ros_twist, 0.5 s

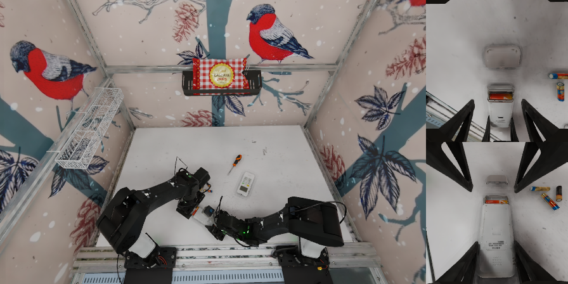R 137 65 14, 42 64 -65, 84 -54 1, 56. L 186 149 44, -2 1 -100, 83 -55 -2, 75. Camera -117 55 875, 64 -1 -77, -1 -100 0

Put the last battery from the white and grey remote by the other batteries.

right_twist: {linear: {x: 0.000, y: 0.000, z: 0.000}, angular: {x: 0.00, y: 0.00, z: 0.00}}
right_gripper: {position: 0.040}
left_twist: {linear: {x: 0.001, y: -0.006, z: -0.023}, angular: {x: 0.00, y: -0.01, z: 0.00}}
left_gripper: {position: 0.076}
